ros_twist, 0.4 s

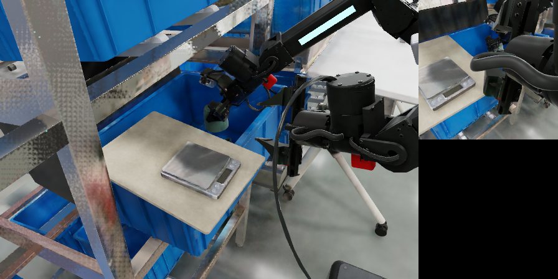R 580 -63 76, 59 1 -81, -2 100 0, 67. L 375 145 247, 90 -25 -35, 20 -46 87, 59. Camera 210 635 610, 38 -68 -62, -87 -49 0

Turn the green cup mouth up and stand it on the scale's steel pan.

right_twist: {linear: {x: -0.041, y: 0.003, z: 0.091}, angular: {x: 0.02, y: -0.40, z: 0.04}}
right_gripper: {position: 0.060}
left_twist: {linear: {x: 0.010, y: -0.055, z: 0.005}, angular: {x: 0.24, y: -0.25, z: -0.41}}
left_gripper: {position: 0.065}
